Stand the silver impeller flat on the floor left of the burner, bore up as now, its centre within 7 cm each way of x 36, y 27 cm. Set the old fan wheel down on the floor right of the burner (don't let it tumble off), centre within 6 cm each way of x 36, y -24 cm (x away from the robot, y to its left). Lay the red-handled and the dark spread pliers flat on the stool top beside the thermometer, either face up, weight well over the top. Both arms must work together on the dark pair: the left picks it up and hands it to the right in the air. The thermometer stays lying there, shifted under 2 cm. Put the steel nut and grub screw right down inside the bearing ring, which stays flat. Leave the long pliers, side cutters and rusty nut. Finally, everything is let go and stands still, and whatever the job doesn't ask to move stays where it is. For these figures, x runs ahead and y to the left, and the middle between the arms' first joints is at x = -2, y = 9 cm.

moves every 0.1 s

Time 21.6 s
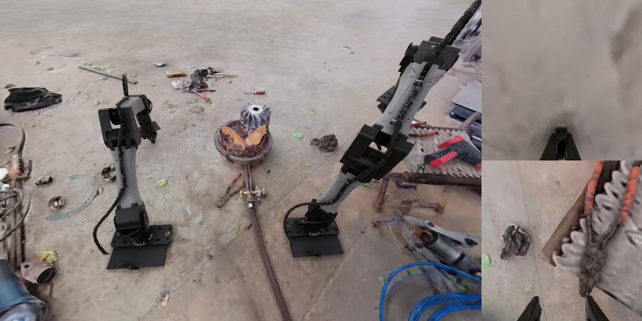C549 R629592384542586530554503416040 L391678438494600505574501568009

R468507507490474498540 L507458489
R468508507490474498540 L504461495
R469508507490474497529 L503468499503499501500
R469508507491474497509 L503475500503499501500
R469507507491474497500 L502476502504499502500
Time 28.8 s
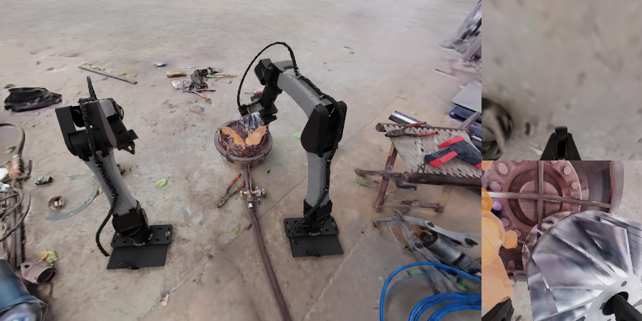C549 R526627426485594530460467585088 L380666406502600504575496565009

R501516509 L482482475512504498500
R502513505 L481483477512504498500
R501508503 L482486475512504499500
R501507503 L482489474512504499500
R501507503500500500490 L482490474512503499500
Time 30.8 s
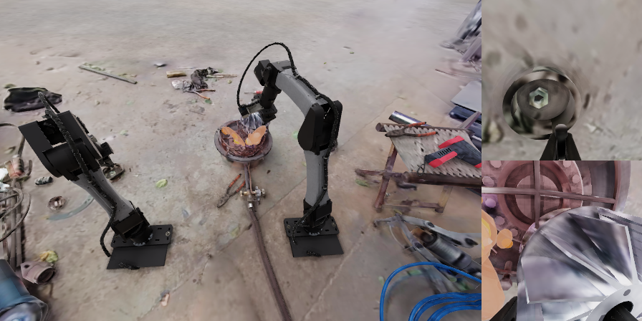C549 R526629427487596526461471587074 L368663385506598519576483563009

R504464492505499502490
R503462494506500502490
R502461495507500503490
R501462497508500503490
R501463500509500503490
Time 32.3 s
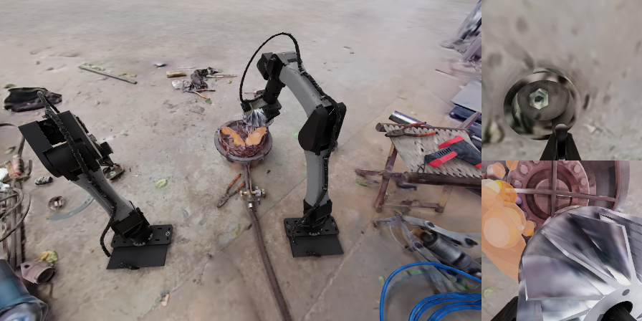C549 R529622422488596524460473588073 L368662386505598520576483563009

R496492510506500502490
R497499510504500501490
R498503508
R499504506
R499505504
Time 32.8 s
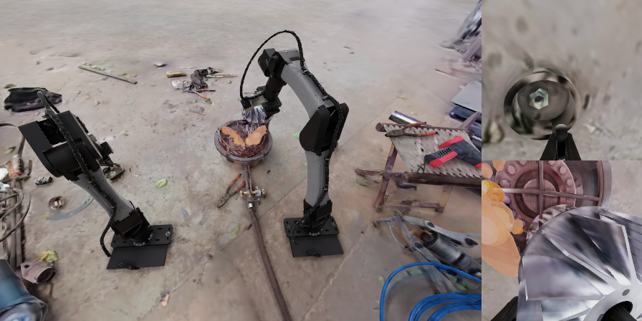C549 R528618424485594530461467586073 L368662386505598520576483563009

R500505502
R500506501
R500506500
R500506500
R500506499
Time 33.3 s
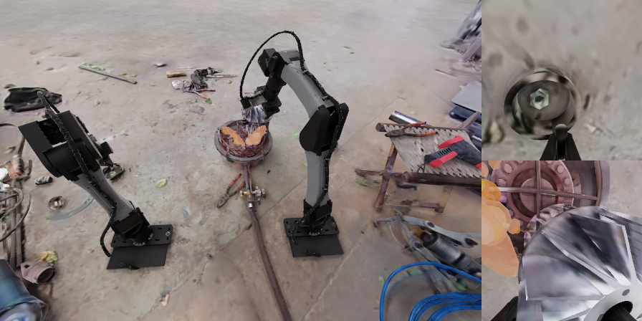C549 R528618424486594531461466586073 L368662385505598520576483563009

R500505500
R500504500
R500503500
R500502500
R486501495499496500490 L496510501
R473501491499493500490 L492519501
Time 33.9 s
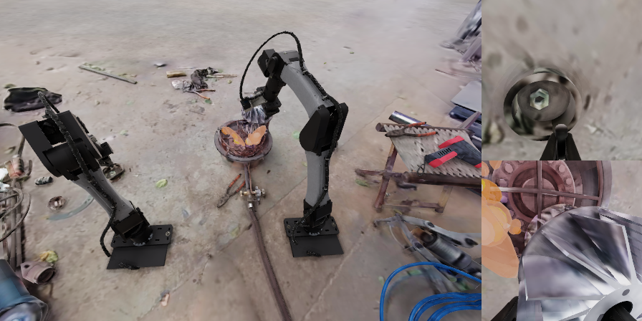C549 R527619424486594530460467585073 L368663386506598519576483563009

R461500487499490500490 L493525503
R452499484499488500490 L495527504
R451498483499487501490 L499526504
R455499483498488500490 L499526504
R460499484498490500490 L499523503
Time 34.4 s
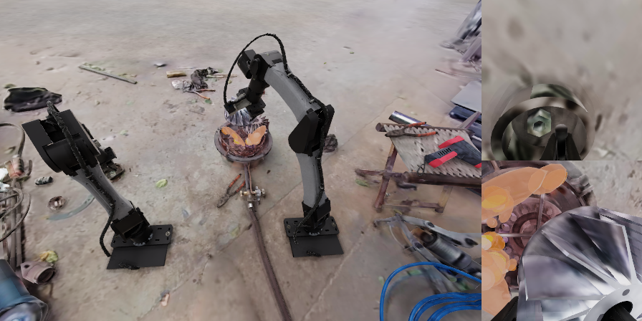C549 R509618419480594529447465577073 L366672387506598519576483563009

R462500484499490500490 L500519503
R462501483500490501490 L501513501
R461501481500490501490 L501508500
R459499482502490502490 L502506499500499500508
R457498485503490504490 L502505498500499500508
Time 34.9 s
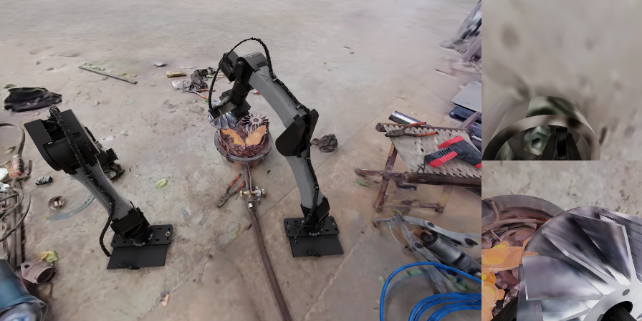C549 R494617414475593528438463569073 L366675389505598520577484562010

R457498485504491505490 L503505497500499499506
R456497488505491506490 L503505497
R454497490506491507490 L501491495
R451496492507491509490 L499478494
R449500494507492509490 L499467492
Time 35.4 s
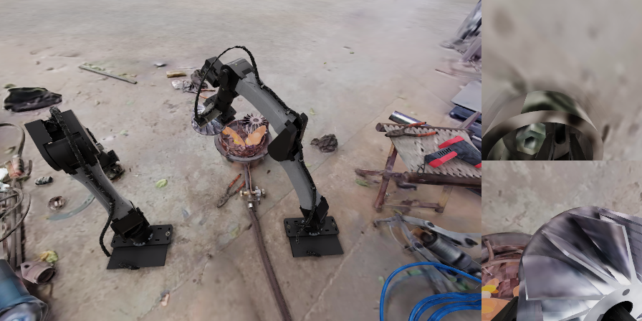C549 R478619406468591527431458559073 L367676387507598518576483563015

R449503494506492509490 L498456493
R451510496505493507490 L495460496
R453516497504493506490 L496472497
R459522498502494504490 L499485496
R465525499501495503490 L500490496
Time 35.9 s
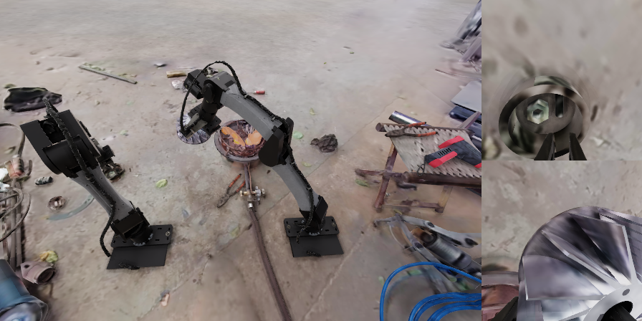C549 R464628401465591525426457552073 L367668386506598519576483563015

R471529500500497501490 L499489498
R476533501499497500490 L498489499
R479538501498498498490 L497489500
R482544500497498496490 L497490502
R483546500496498496490 L499493502
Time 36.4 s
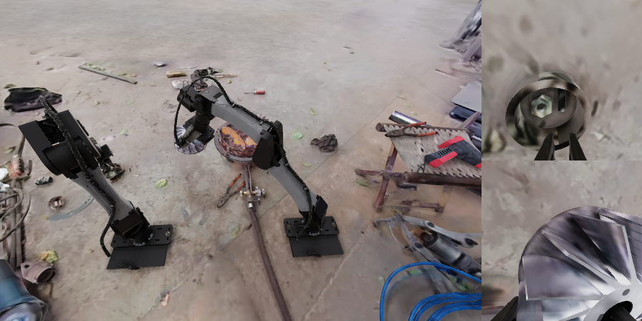C549 R459642401470593520422464551073 L366666385506598519576484563015

R484546498497498496490 L500497502
R485542497498498498490
R486540497
R488526498
R490517498501499503490
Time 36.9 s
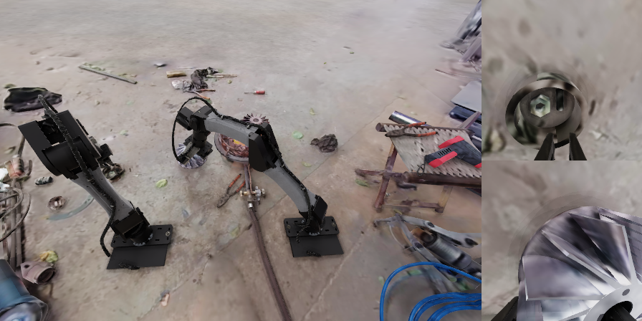C549 R457663399478596515419474552073 L366665386506598520576483562016

R489504501503499505490
R487500503503499507490
R491499501503499506490
R493496499502499505490
R495492498502499504490
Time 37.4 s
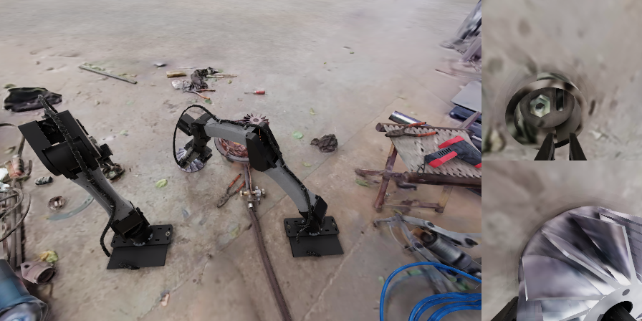C549 R455670400476596516419471552073 L366665386506598520576483562016

R495494498502499503490
R495497498501499503490
R495498498501499503490
R495501498501499503490
R495504498501499503490
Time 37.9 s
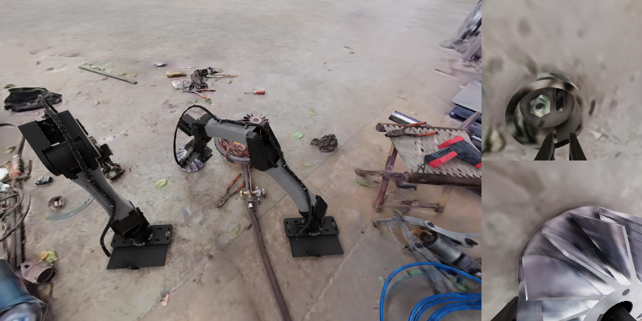C549 R455670400475595516420470551073 L366665386506598520576483562016

R495506498
R495506498
R495506498
R495506497500499501514
R496506497500499501514
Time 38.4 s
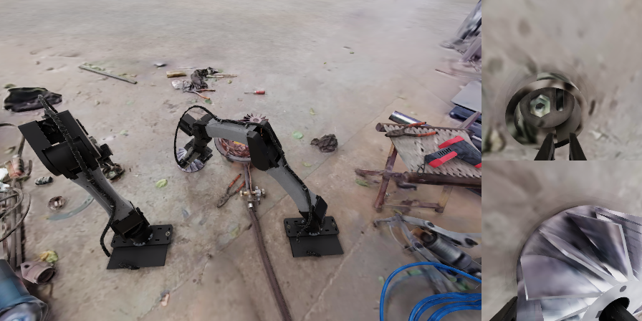C549 R455670400473595517420468551074 L366665386506598520576483562016

R497506496500499501512
R502509493
R505511492497499497500
R506513492496499495500
R506513492496500495500
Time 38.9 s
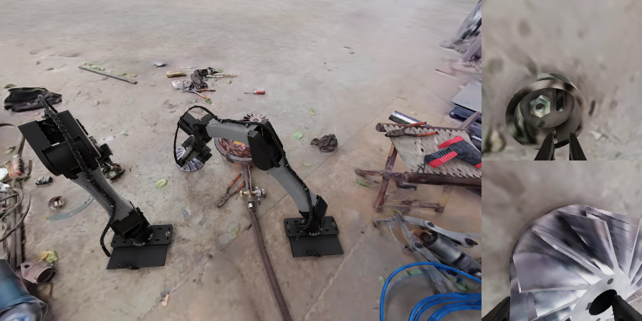C549 R453668401469593520422463550086 L366665386506598520576483562016

R506513492496500495500
R506513492496500495500
R506512492496499496500
R506512492497499496500
R506512492497500496500
R506512492497500496500
R506511493497500496500
R507511494497500496500
R509511497497501496500
R510511499497501496500
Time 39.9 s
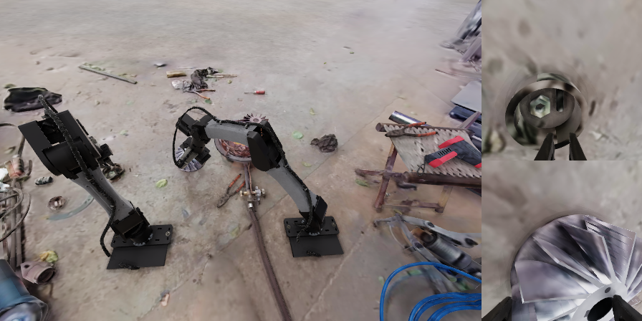C549 R452668400468593520421463548086 L366665386506598520576483562016

R510511499497501495500
R510510500497501496500
R509509499497501496500
R510495497498501496500 L510499498500501502500
R511480495498501496500 L518497495500502503500
R511464495498501497500 L526496491501503504500
R508466497 L522493492501502504500
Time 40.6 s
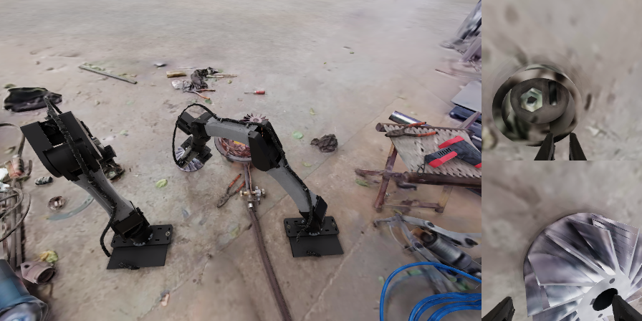C549 R454664398471594517420467549086 L371666384506598520578483560016

R510461500499504501500 L524490492502503506500
R517460501497507502500 L528491491502503507500
R516462502498507502500 L527494490501503505500
R519455508497512507500 L530493489501503506500
R521450511496517512500 L531493489502504507500
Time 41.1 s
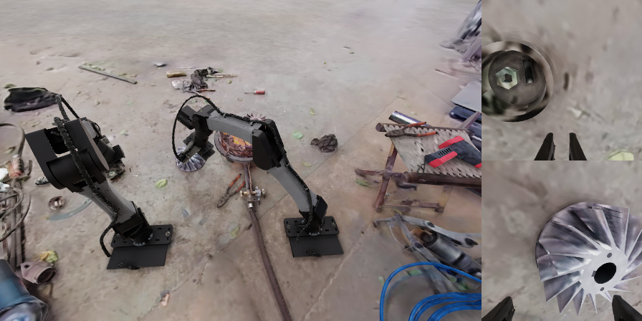C549 R459659398474596514423471557086 L381662382501597523582486555016

R526450511495521514500 L540494485502506507534
R527454513494524515500 L542492485503507508534
R524458514494524516482 L539493485504507508518
R521461514493524516482 L539495485504508508500
R521463513493524516490 L538497484504509507500
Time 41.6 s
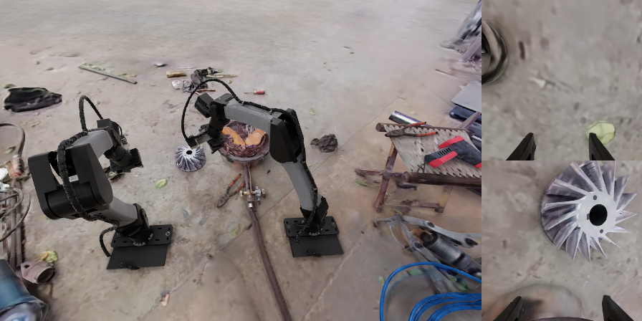C549 R471649401468594512447472580069 L400659378498596529590490542049

R521462513493524516500 L538498485504510507500
R521461512493524516500 L537499485504510506500
R521459513493524516500 L538500484504511506500
R521460513493524516500 L537501483505512506500
R522461512493524516500 L537502482505513506500
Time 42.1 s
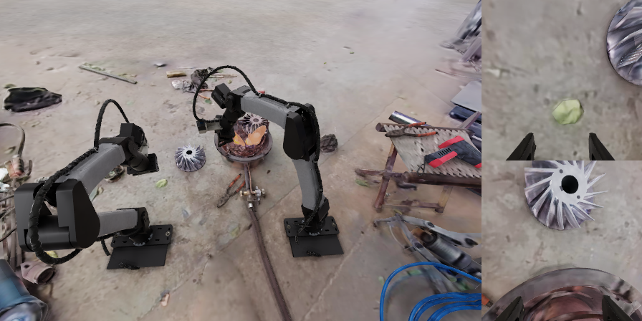C549 R481642406460591512478478595069 L418657374499593537598493520049

R523463511493524516500 L536503482505513505500
R523462511493524516500 L535503483505513505500
R522462511493523516500 L534504483505514504500
R522462512493523516500 L533504484506514504500
R523463511492523516500 L533504485507514504500
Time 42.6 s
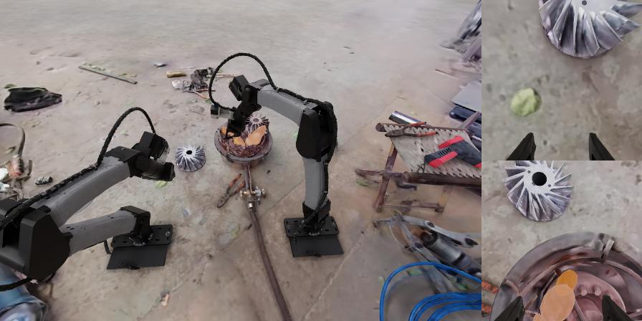C549 R492634410452587513510490599069 L436656367507590543600495493049

R523463511492523516500 L534503487508514503500
R523464510492523516500 L534502490509513502500
R523465510492523516500 L534500493510513501500
R524467509492522515500 L535499494510512500500
R524468510493522516500 L536499495511512499500
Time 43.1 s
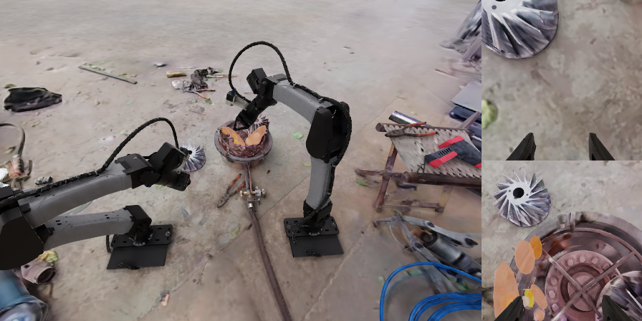C549 R501628414446583516537506593069 L452656361517587546595497469049

R524471510493522516500 L537499495511511497500
R524473510493522516500 L537500495511511497500
R523474511493521516500 L538499496511510496500
R523475512494521516500 L539498496511509495500
R524477512494521516500 L540497496511508494500
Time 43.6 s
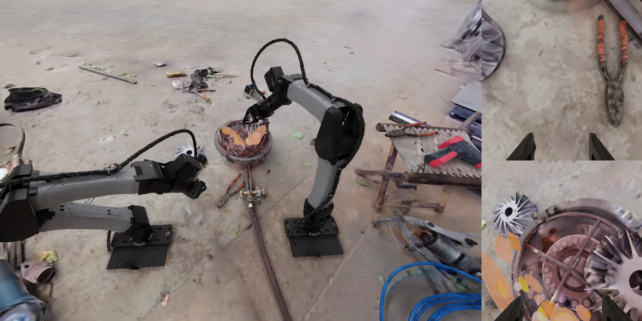C549 R514625418440577521562528574069 L470656356531582549585499448049

R524479512494521516500 L541496496511507493500
R524480512495521517500 L542495496510506492500
R524481513495521517500 L543493497510506491500
R524483513495521517500 L530491500509503492500
R524484515496520517500 L518488504507500493500
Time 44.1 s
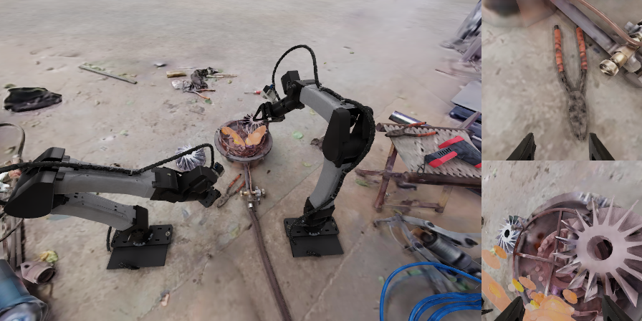C549 R525627421435571527574549547069 L484658351539578549578500437049

R522486514497519516500 L509486507506497493500
R519486513499516514500 L505488507505497495500
R515484512501514512500 L504490506505497496500
R509480510504509509500 L504490505504498496500
R508480509505507508500 L503492504503498497500
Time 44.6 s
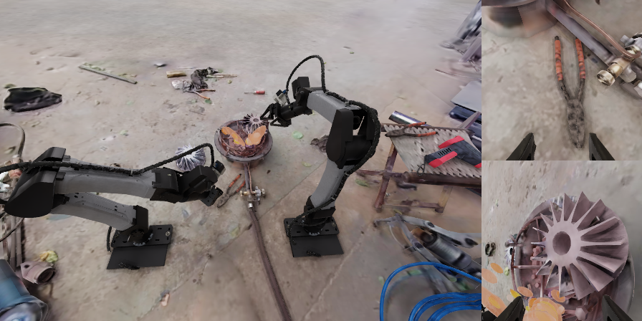C549 R532629424433567532574562526069 L486657353541575552579500438049

R507480509505506507500 L502493502502499497500
R509482508505506507500 L501495501
R509483508505506506500 L501497500
R509484507505506506500
R509483507506506505500 L499502499
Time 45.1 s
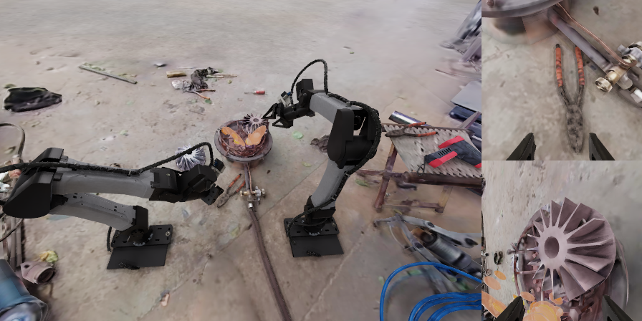C549 R535630425432564535572567517069 L486655354543573554579499439049

R508482507506505505500 L499502499
R505480506507503504500 L499502499
R503480506508502503500 L499502499
R501481505508501502500 L499502499
R502481504508501501500 L499502499
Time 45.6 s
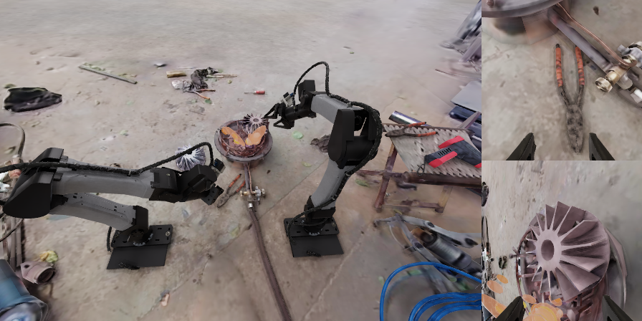C549 R537631426431563536570570513069 L486655354543573554579499439049

R502481504509500501500 L499502499
R502481504509500500500 L499502499
R502483503508500500500 L499502499
R501489503505500500500 L499502499
R501495502 L499502499
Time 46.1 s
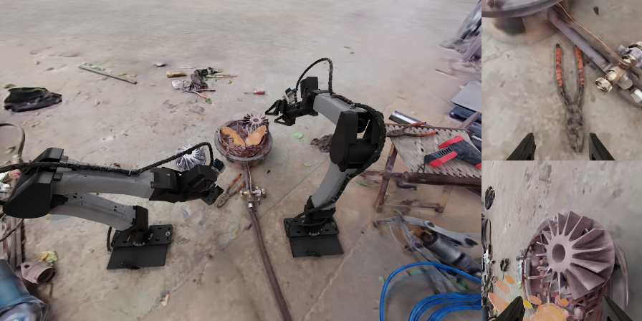C549 R537626427431559541570569518069 L486655354543573554579499439049

R500500502 L499502499
L499502499
hold
L499502499
hold
L499502499
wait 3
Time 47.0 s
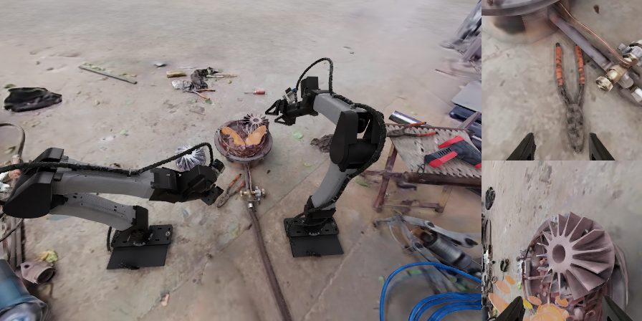C549 R537625427431559541570569518069 L486655353542573554579499439049

hold
R500502500
R500503500
R500503500
R501506499496503507500 L509511498500497501500
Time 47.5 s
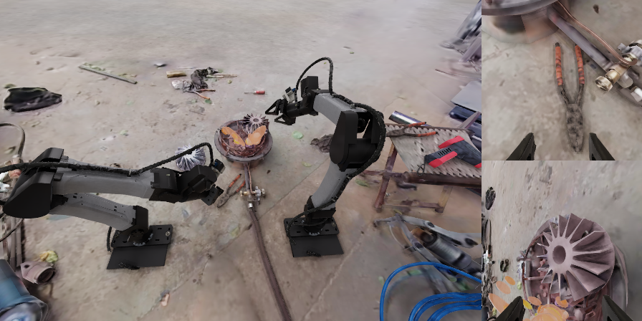C549 R537625427431559541570569518069 L486655353542573553579499439049

R501509499493506513500 L517521495500494501500
R502513498490509520500 L519530498501492501500
R502513497488510523500 L517528505502491498500
R501508498489510525500 L514521512504491494500
R499501500491510526500 L512520514504493493500
